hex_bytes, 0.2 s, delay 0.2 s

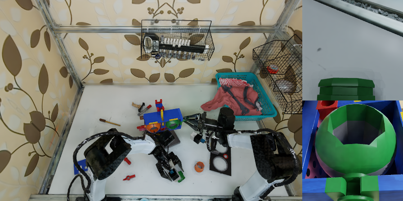R 161 732 472, -94 10 33, -5 -99 16, 16. L 105 863 251, 57 68 -47, -80 32 -51, 65. Camera 893, -1 78 63, 100 2 0

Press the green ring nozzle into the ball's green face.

800800800800800800DBC7FD8007FB8008008004AA
